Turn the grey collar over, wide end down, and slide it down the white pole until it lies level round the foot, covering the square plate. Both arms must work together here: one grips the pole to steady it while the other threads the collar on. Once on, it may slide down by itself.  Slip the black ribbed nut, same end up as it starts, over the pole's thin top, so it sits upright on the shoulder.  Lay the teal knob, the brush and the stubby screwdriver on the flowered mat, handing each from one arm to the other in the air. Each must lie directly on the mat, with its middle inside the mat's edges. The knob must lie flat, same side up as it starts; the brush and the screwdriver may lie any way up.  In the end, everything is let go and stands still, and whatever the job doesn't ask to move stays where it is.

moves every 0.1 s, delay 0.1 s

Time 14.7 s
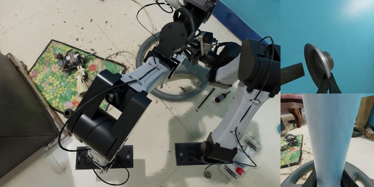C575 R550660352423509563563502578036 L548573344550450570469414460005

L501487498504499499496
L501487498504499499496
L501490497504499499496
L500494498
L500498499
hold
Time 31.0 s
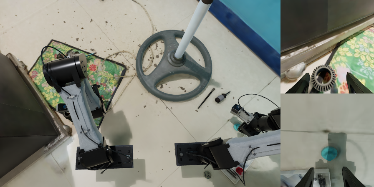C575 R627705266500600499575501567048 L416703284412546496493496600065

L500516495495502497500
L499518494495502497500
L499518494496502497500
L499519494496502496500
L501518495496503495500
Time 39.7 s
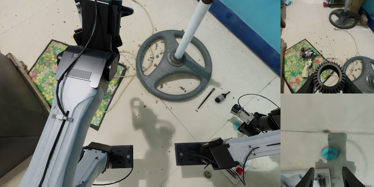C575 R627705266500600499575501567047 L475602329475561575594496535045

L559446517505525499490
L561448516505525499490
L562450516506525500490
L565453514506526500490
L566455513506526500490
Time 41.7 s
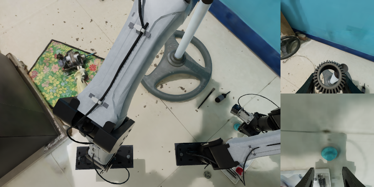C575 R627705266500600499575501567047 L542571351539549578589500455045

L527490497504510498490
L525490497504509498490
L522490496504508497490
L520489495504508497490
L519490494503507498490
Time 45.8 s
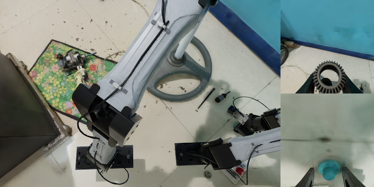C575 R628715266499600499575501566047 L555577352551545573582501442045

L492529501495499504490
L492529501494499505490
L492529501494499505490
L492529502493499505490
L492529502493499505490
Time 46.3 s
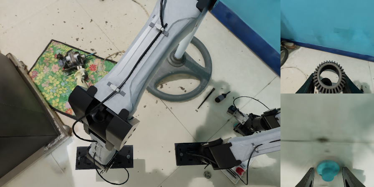C575 R628715266500600500575501566047 L555577352552543574581501442045

L492529502493498505490
L492529502493498505490
L493528503494498505490
L494526505495498505490
L500502505
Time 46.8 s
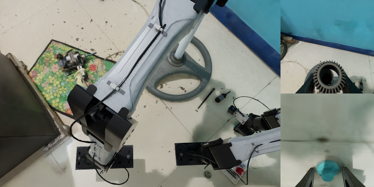C575 R628715266500600500575501566047 L553586351549551570582500442045

L501489502503500499490
R499501499 L501488501503500499490
L501488501503500499490
L501488501503500499490
L501490501503500499490
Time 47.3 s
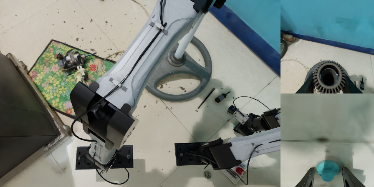C575 R628715266500600500575501566047 L553586352549551571582501443045

L501494500
L501497500
L502498499
L502498499
L501498499
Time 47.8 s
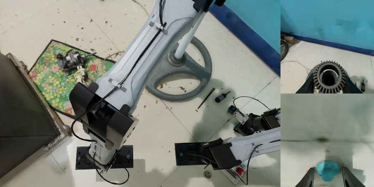C575 R628715266500600500575501566047 L553585352549550571582501443045

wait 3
L501498498
L502498497501500499490
L501497497
L501498496
L500501495
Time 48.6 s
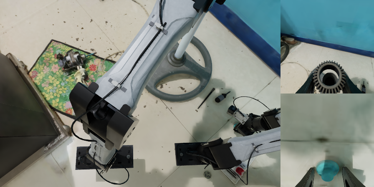C575 R628715266500600500575501566047 L553584353549549572582502443045

L501501495
L501501495
L501501495
L501501495
L500501496
L499501497
L498500497
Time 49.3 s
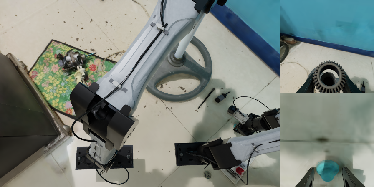C575 R628715266500600500575501566047 L554584353549549572582502443045

L498498498
L499498498
R498501499 L500498499
hold
hold
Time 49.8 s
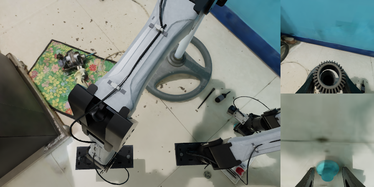C575 R628715266500600500575501566047 L553584352549549572582501443045

hold
R499501499 L500503500
R499501499 L500506500499500501490
L500506500
L500506500
L500509500499500501490
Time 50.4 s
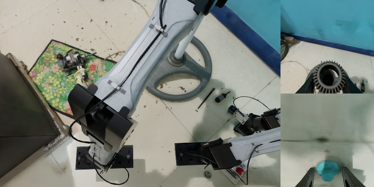C575 R628715266500600500575501566047 L553586352549550571582501443045

L500509500498500501490
L500507500
L500508501
L500510501499500501490
L500507501
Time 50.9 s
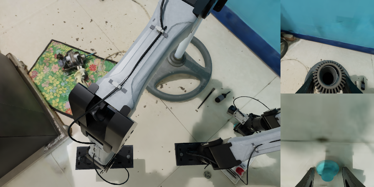C575 R628715266500600500575501566047 L553590351548553570582501443045

L500505501
L500506501
L500506501
L500507501
L500507501502500499490
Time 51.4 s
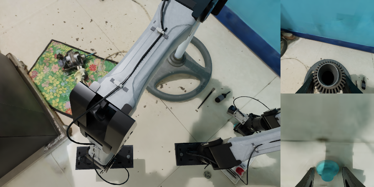C575 R628715266500600500575501566047 L553593351548553570582501443045

L500506501
L499507500
L500507501
L500506501501500499490
L500507501
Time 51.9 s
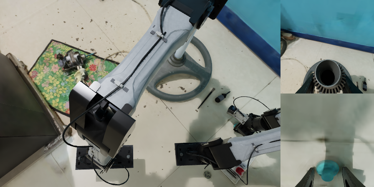C575 R628715266500600500575501566047 L553596352548551571582501443045

L500509500501500499490
L499507501
L499507500
L500506501501501499490
L500506501
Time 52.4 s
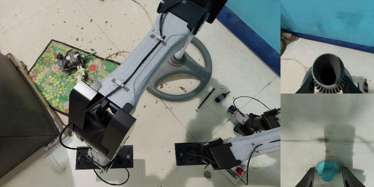C575 R628715266500600500575501566047 L553599352549550572582501443045

R499501499 L500504501
hold
hold
hold
R499501499
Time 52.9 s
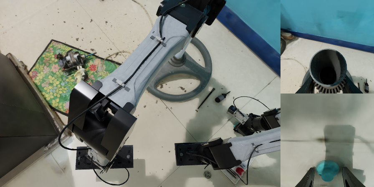C575 R628715266500600500575501566047 L553601352549550572582501443045

hold
hold
R498501499
R499501500499499500478 L500500499501500500521
R499501499499499500478 L500500499501500500521
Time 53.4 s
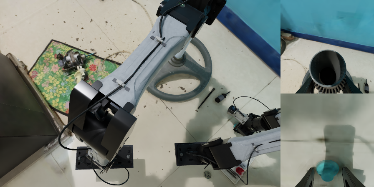C575 R628715266500600500575500566037 L553600352549549572582501443050

R498501498499499501489 L497500495500500500515
R497501498499499501490 L493500492
R498501499499499500490 L488500483
R498501499499499500490 L486498479
R497501498 L486497480
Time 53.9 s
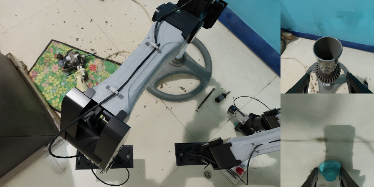C575 R628715266500600500575500566036 L550600348549549572582501443065

R497501498 L489498484
R497501498 L491502487
R497501498 L493505489
R497501498 L494504491
R497501498 L495503493
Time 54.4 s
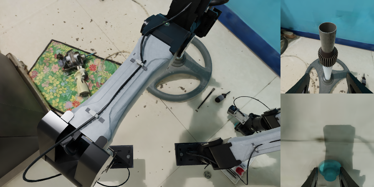C575 R628715266500600500575500566036 L545598340549549572582501443065

R497501498 L496502494
R497501498 L496503494
R497501498 L496504494
R497501498 L497504495
R497501498 L499504498
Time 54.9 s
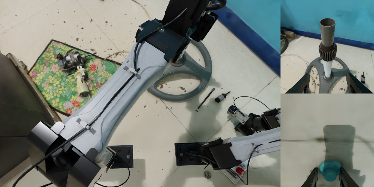C575 R628715266500600500575500566036 L543598338549548572582501443065

R497501498 L500504500
R497501498 L500506501
R497501498 L500505501
R497501498 L500505501
R497501498 L501504501
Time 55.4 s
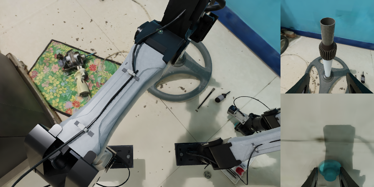C575 R628715266500600500575500566036 L543598337549548572582501443065

R497501498 L501504501
R497501498 L501504501
R497501498 L500504501
R497501498 L500504501
R497501498 L500504501
R497501498 L501503501
R497501498 L501503501
R497501498 L501502501
R497501498 L500502501
R497501498 L500502501
R497501498 L500502501
R497501498 L501502501
R497501498 L500502501
R497501498
R497501498
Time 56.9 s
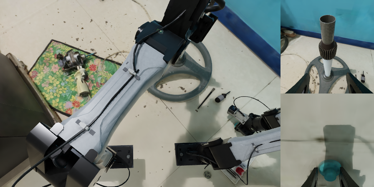C575 R628715266500600500575500566036 L543599337549549572582501443065

R497501498
R495489499 L490507495501500500489
R492477500498499501490 L480514491502501499489
R485466503498498502490 L473517486502501499494
R482457508498498500490 L470506486504501498500
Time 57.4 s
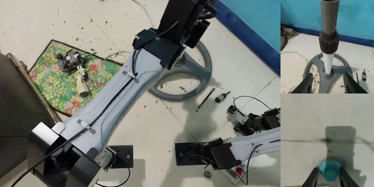C575 R626714266497600498575504566036 L540606336548550572582501443054

R485461509 L478496487505502497500
R479466509498499499490 L480498488504502498500
R472468507497499500490 L480501488504502498500
R469468508497498500490 L479504488503502498500
R469469509497499500490 L479503488504502498500
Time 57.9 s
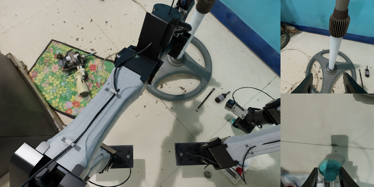C575 R617701270494600496572507569036 L531611332549548573583501444054

R467472509497500500490 L480502488504502498500
R463474509497500500490 L480503488504503498500
R474482505 L487499491503503498500
R474483506498501499490 L488500491503503498500
R468483506497501500490 L486501490504502498500
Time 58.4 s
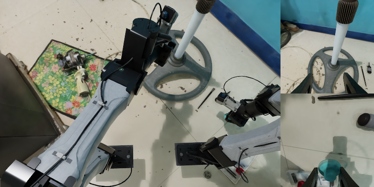C575 R604692276491599492570512570036 L523616329551546573582500443054

R460480508497500501490 L481504488504502499500
R473484506 L486500491504502499500
R472486506499502500490 L487499491504502499500
R466485506499501501490 L486501491504502498500
R458483509499500502490 L482505489504502498500
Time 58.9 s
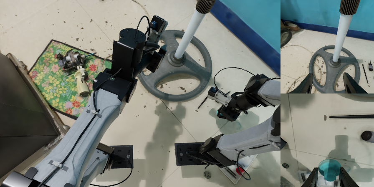C575 R593688280490599487568516572036 L517620326551544574582500443054

R470487506 L488501491503503499500
R470488506499503502490 L488502491503503499500
R466487506498502502490 L487502491504503499500
R459484512499501502490 L483507489504502499500
R472485513502502501490 L489503491504503499500
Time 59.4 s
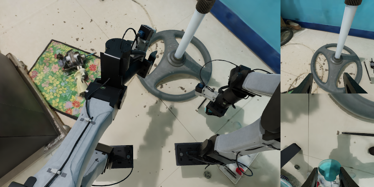C575 R577684282487597480564523573036 L509625323552542575582500443054

R473485517503503501490 L489502491504503499500
R469484518502502502490 L487503490504503499500
R461483520502501502490 L483506489504503499500
R472486516502502502490 L489503491503503499500
R471487514501503502490 L490503491504504499500
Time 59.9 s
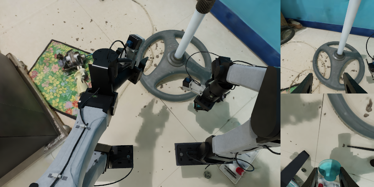C575 R564680288485597479563525574036 L503630320552541575582499443054

R467486514500502503490 L488504491504504499500
R459486516500500504490 L484507489504503499500
R470490511500501503490 L491503491504503499500
R470491510499502503490 L492503491504504499500
R466490510498502503490 L489505491504504499500
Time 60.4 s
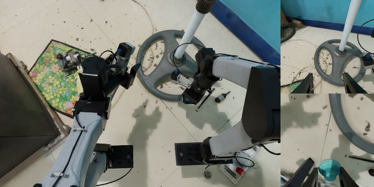C575 R553677293483596478562528574036 L497634318553538575582499443054

R458489514498500504490 L485509490504503499500
R469491510498501503490 L492506491503504499500
R469491509498501503490 L492508491502504499500
R466491509498501503490 L489510491502504499500
R458490513498500504490 L486514490502503499500
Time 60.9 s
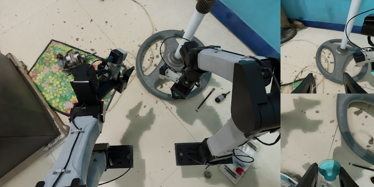C575 R539675298481595475559531574036 L491638316554535577582499443054

R469491509498501504490 L492509492502504500500
R469491509498501503490 L493509492502504500500
R466491509497500503490 L490510492503504500500
R457490513498499504490 L486515490503504499500
R468491508498500504490 L492510491502504499500
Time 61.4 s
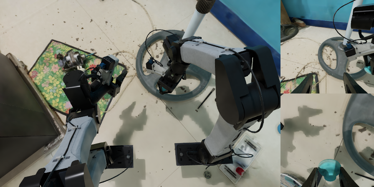C575 R525673303479594472557535574036 L484644314554534577582500443054

R469491507498500504490 L494510491502505499500
R466491509497500503490 L492510492503505499500
R457491512498499504490 L487516491503504499500
R468492507499499504490 L493510491503504499500
R468492507498499504490 L495510491503504499500
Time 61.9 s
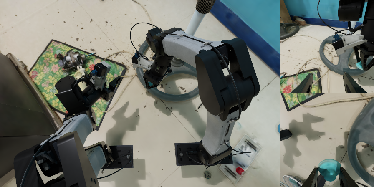C575 R511672308476592469555539574036 L479651311555533577582498442054

R466491509497499503490 L493511493503504499500
R457492512497498504490 L489517492502504499500
R468492506498499504490 L494510493503504499500
R468492507498499504490 L495508495504504500500
R465492509497499504490 L494511496504504500500
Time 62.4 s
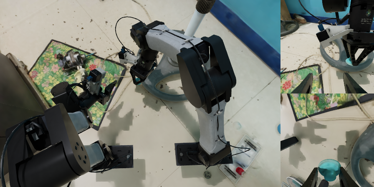C575 R500671311474590466552543574036 L475656310556531577581498442054

R459493512498499504490 L492516495503503499500
R468494505498499504490 L494509497504503500500
R473493503498499503490 L496506500505504500500
R476492504498499503490 L497504502505504500500
R476493505499499503490 L497505503504503500500
